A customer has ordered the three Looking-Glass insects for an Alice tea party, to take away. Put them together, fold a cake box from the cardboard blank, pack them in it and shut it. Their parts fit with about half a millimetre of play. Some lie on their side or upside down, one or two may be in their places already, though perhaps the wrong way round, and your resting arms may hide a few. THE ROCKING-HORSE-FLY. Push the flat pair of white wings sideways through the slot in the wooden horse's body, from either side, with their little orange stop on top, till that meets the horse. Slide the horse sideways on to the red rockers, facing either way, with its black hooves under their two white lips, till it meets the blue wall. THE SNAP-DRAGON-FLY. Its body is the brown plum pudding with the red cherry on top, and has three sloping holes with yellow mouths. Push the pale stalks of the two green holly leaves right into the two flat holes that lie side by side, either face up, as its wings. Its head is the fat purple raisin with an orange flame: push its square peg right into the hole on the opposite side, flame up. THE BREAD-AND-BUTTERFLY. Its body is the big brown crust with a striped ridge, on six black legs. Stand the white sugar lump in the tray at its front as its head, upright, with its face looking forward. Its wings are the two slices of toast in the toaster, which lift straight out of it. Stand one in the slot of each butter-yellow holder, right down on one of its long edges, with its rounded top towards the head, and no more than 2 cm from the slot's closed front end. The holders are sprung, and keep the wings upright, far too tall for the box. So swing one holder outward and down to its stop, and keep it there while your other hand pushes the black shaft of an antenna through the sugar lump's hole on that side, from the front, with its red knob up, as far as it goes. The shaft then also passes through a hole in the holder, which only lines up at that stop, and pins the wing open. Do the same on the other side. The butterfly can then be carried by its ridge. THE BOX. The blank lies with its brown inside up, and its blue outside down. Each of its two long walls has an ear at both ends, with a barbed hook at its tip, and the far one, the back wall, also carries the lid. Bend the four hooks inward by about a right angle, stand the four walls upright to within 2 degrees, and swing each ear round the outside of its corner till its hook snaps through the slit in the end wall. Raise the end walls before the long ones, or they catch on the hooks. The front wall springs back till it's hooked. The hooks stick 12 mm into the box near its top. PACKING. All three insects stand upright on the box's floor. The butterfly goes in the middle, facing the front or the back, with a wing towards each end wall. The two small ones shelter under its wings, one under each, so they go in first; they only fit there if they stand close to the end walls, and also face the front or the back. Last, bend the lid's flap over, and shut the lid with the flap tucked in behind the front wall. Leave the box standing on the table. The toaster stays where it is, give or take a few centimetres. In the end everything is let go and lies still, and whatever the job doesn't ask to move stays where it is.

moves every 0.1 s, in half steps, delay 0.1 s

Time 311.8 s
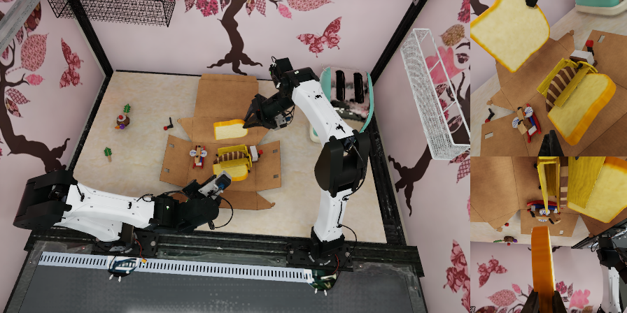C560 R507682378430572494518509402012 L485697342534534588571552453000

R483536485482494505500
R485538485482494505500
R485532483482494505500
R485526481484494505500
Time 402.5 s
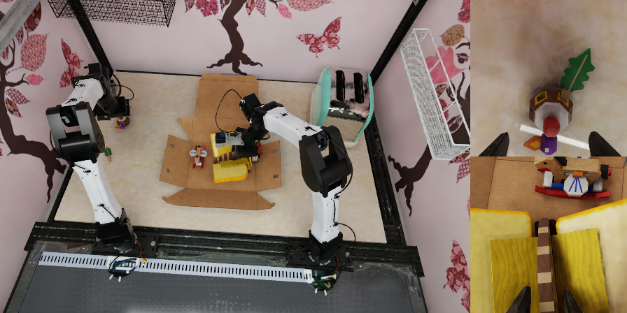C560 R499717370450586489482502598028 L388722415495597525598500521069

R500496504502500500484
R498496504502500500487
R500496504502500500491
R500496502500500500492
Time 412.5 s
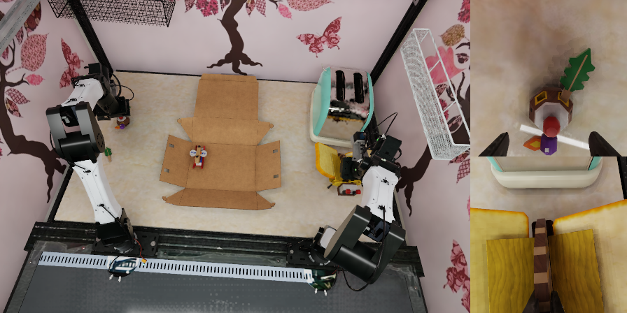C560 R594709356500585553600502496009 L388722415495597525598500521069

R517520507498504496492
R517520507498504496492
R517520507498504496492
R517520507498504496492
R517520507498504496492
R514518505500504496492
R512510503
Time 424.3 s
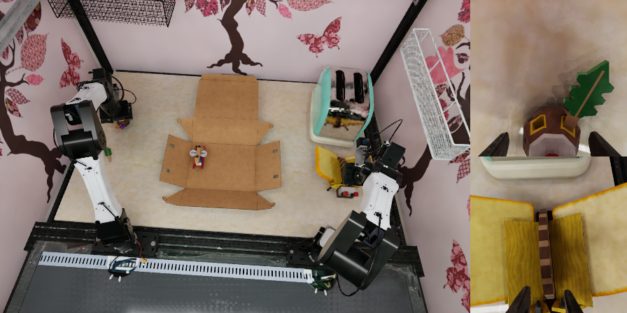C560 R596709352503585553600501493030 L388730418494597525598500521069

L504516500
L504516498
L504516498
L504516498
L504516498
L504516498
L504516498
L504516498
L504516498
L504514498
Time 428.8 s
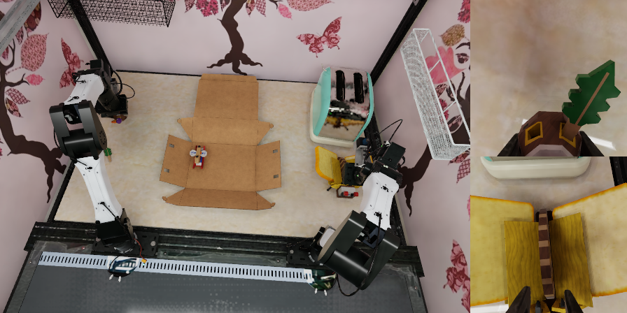C560 R596709352503585553600501493030 L389721417496598520598500519048

L493456509510498503500
L493458511510498501500
L493458511510500501500
L495458510510500501500
L493458509510498503500
L493458509510498503500
L493458509510498501500
L493458509510500501500
L493460509510500501500
L493460509510498501500
L493460509510498501500
L493460509510498501500
L493460509510498501500
L493460509510500501500
L493464509508500501500
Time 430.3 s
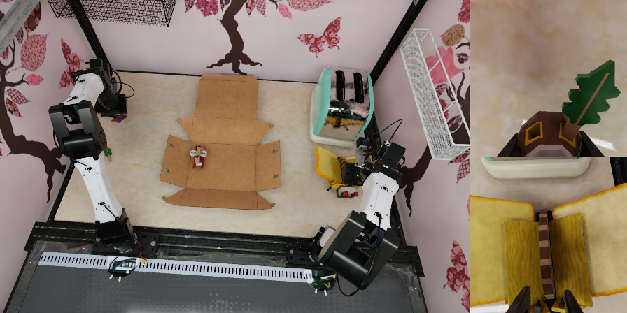C560 R596709352503585553600501493030 L389720417496598521598500519048

L495474508506500502500
L496486504
L496492500
L496492500
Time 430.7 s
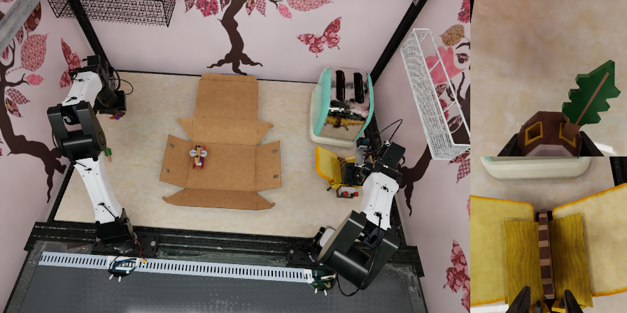C560 R596709352503585553600501493030 L389717418495597524598500519048

L496492500
L496492500
L496492500
L496492502
L498492502
L498494502
L498494502
L498494502
R500490494 L527490492500498496500
R499480488 L555484480499496492500
R499470482 L576480468497492488500
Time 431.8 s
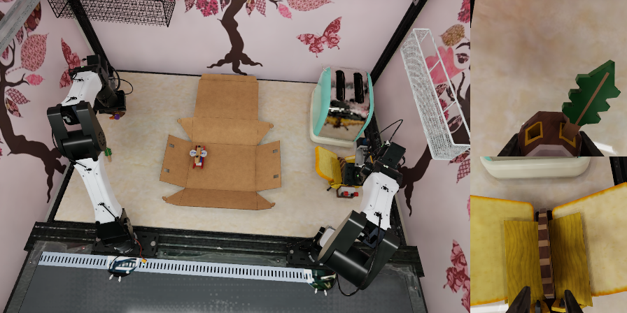C560 R596709351503585553600501493030 L389716417495597524598500520048

R491464481502496496506 L593484461495492484500
R482464479502492494506 L595492459493490483500
R476466478500490494500 L591500457489488483500
R465472483499484488500 L589502453489486483500
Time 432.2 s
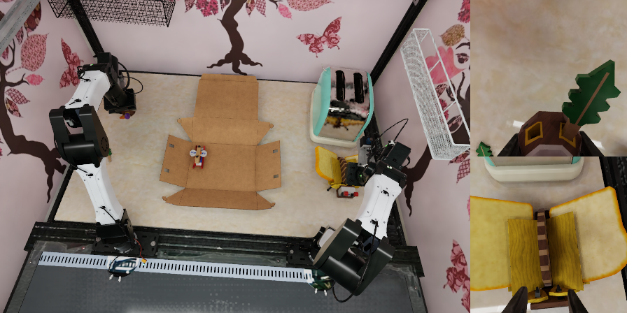C560 R596704349505584554600499492035 L403710413500597524598495521048

R453480490501480482500 L589500455489486483500
R441486494502474478500 L591498453489486481500
R443492494502476476500 L589496455489486481500
R447504490498478476500 L589498453489486481500
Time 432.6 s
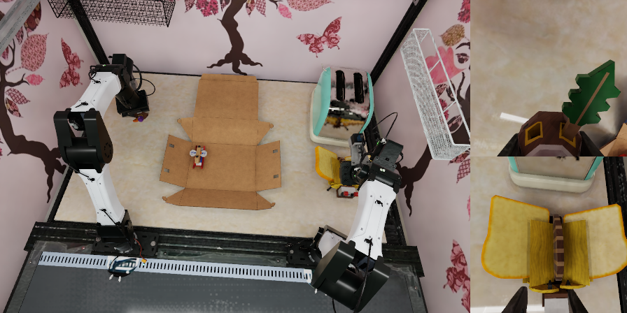C560 R589698349507581558599490503035 L417707408506597522596489525048

R449508490496480474500 L589500451487486483500
R451508492498482474500 L589500451487486483500
R455506491500484474500 L589500451487486483500
R459506491500486474500 L587500451487486483500
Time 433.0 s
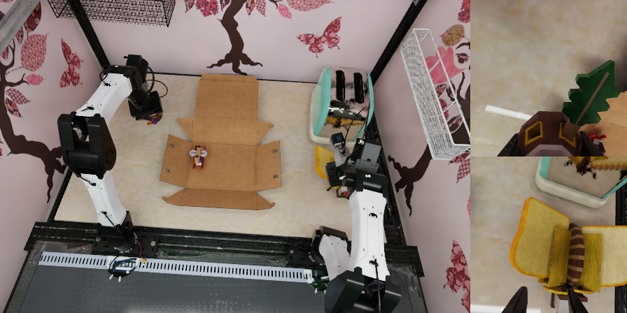C560 R580696349508579560595476519035 L431704403512597521594482528048

R477508492499494482500 L557506462487488487500
R477508494499494482500 L557506464487488487500
R473506494500492480500 L563506461487488487500
R460502495502486476500 L575504456485488487500
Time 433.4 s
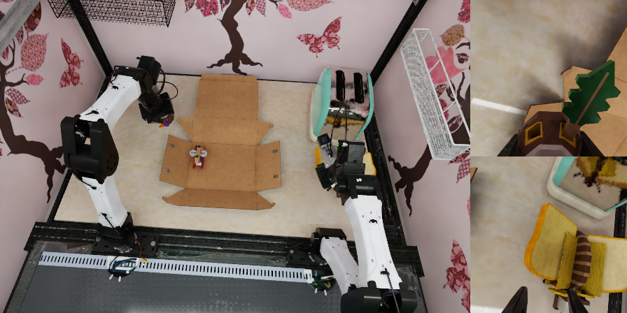C560 R573695350510578562590466527035 L441702398518596519592477532048

R475504494501492482500 L561506461487492489500
R481504493502496480500 L561504463487490489500
R478502496502494478500 L563502463487488489500
R462498497504486474500 L575500456487486487500
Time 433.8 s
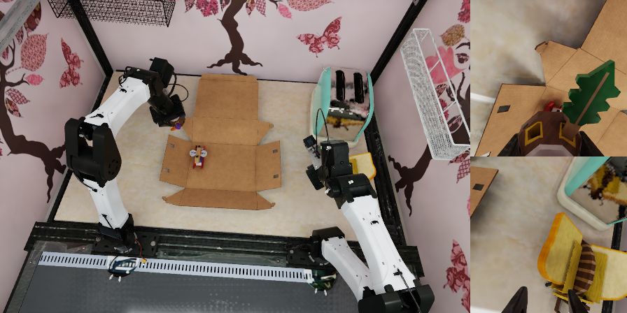C560 R567694350512575565583457535035 L452700394523596517590473535048

R480500498502494480500 L559502463489490489500
R484496499504496480500 L560500465489490489500
R478492502506494477500 L562502465489488489500
R462486501508486475500 L575502462487488487500
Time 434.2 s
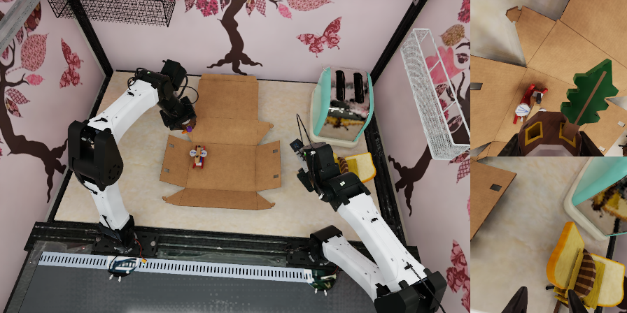C560 R560694349513573567575449542035 L462697389527595516587469538048

R476484504509492481500 L562502469489490489500
R480480505511494481500 L562498473491490489500
R474480506510492479500 L564492477493488486500
R458478505510484475500 L578488474495486484500
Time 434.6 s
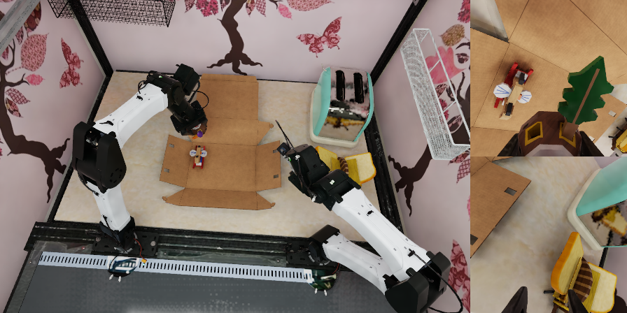C560 R554693349514571569565441548035 L472697384531594512584467542048

R458476505510484475500 L594482469495488482500
R460478505510484473500 L596478471495488482500
R462478505512484473500 L594476475495486482500
R478480504510490479500 L565486487495488486500
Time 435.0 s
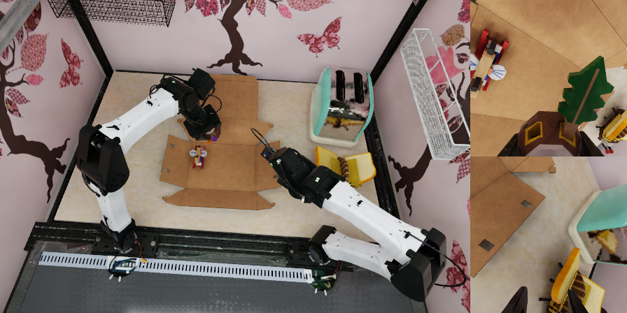C560 R546692350514569571551433554035 L485694378537592511581462545048

R468476506512484475500 L536502497495490492500
R454474507512478469500 L514512505494492496500
R434472507513470461500 L509514507496494498500
R430470507515468459500 L509514507
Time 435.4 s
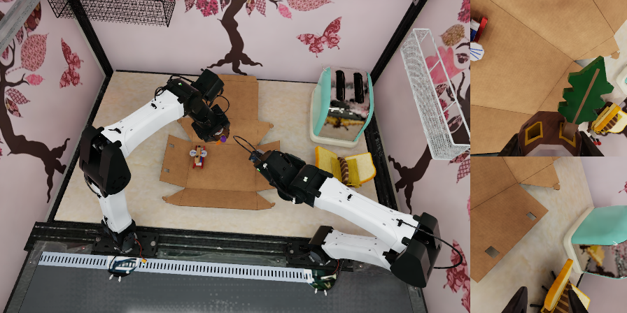C560 R538690350514565575536426557035 L491691375540591512578460548048

R432468509515468457500 L509514507
R432464509517468459500 L507514510
R431464509517466459500 L507514510
R429464509517466459500 L507514508
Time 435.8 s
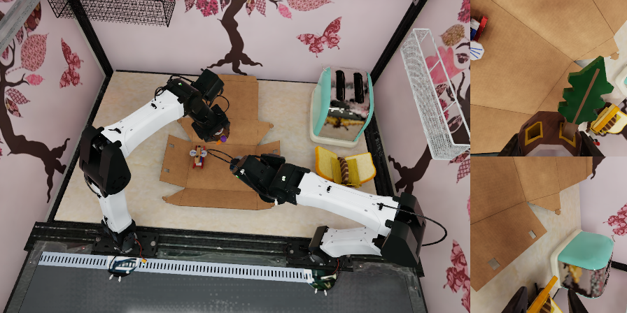C560 R526688351512560579509420559035 L491691376540591512577459549048

R427466510517464459500 L507516508
R425464510517464459500 L506516506
R422466508517464457500 L506516506
R420464508517462457500 L506516506
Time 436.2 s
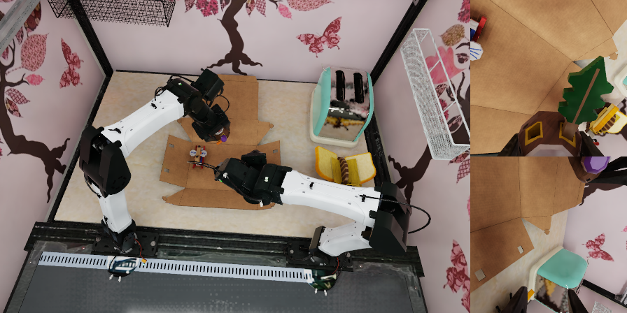C560 R514685352507554584482418555035 L491691376540591512577459549048

R420466508517462457500 L504516506
R424468506517464459500 L504516506
R444472504514474469500 L504516506
R450478508514476473500 L504516506
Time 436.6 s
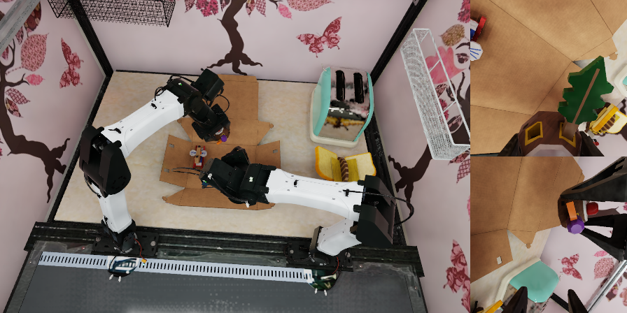C560 R502681353500550587457422545035 L491691376540591512577459549048

R457480511512480475500 L504516506
R457484511512480477500 L504516506
R465490517511486483500 L504516504
R479494518509490489500 L502512504
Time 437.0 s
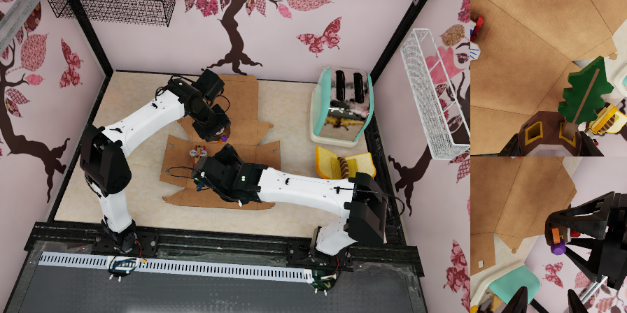C560 R496680354497548588444426538035 L491692376541591512577459549048

R486498521508496493500 L500506502
R491498515506498498500
R495506516
R495506514
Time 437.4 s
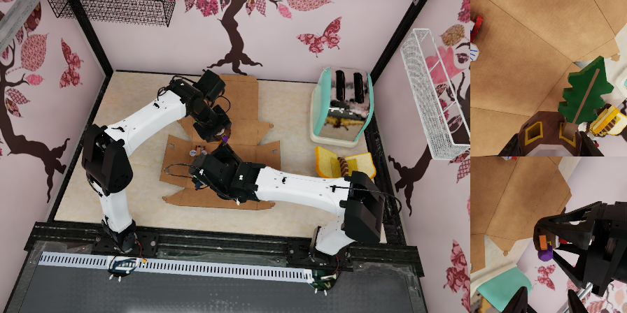C560 R493680357495545589440427534035 L492693376540591511577460549048

R497510518
R497514516
R497516510
R498516504
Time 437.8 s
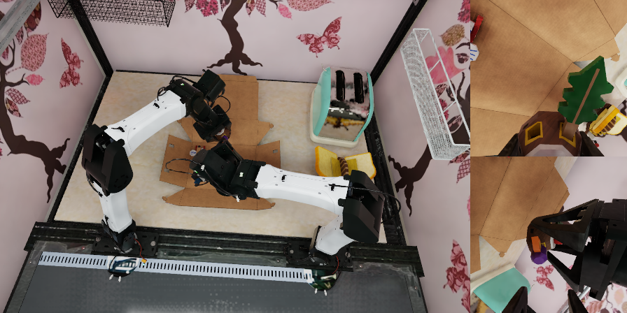C560 R493679359495544589441426533035 L492693376541591511577460549048

R498516500
R500516500
R502516500
R502516500
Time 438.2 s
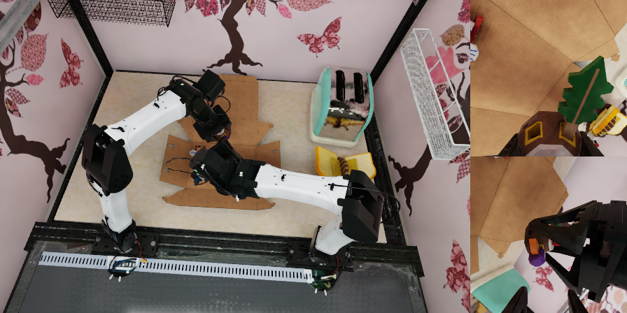C560 R493679359494544590441426533035 L492693376541591511577460549048

R502516500
R502516500
R502516500
R502516500
R502510500
hold
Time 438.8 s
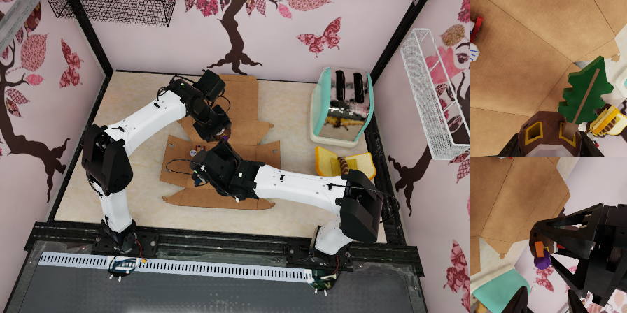C560 R493681359495545589440427533035 L492693377540591511577460550048

hold
hold
R501504510502502498500
R499508516504506496500
R500512520504506494500
